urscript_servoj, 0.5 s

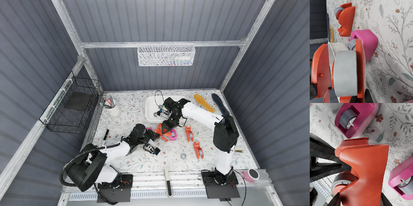R joints 39 112 94 -67 -24 1, 257 -3 132, -21 38 -90, 59 -68 -43, 46. L joints -36 77 25 18 23 104, 243 49 93, 37 -76 -53, -26 46 -85, 9. Camera -121 66 886, 63 0 -77, -2 -100 -1
servoj([0.6861, 1.9518, 1.6486, -1.1743, -0.4264, 0.0093]) # right
rq_move(131) # right
servoj([-0.6219, 1.3384, 0.4386, 0.3212, 0.4052, 1.8130]) # left
rq_move(230) # left

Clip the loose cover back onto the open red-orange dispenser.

servoj([0.7029, 1.9454, 1.6384, -1.1778, -0.4490, 0.0264]) # right
rq_move(253) # right
rq_move(255) # left
